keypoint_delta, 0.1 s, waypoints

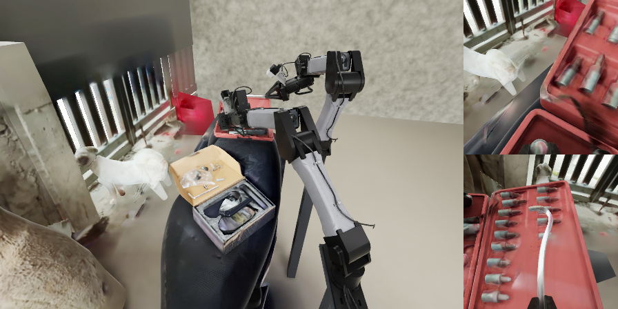R 157 417 1076, -85 47 23, 16 -18 97, 5. L -36 488 979, -39 44 81, 90 0 44, 14. Camera 625, 0 56 83, 100 0 0

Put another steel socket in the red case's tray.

R497516499497495496495499487 L501496500511500506485500493
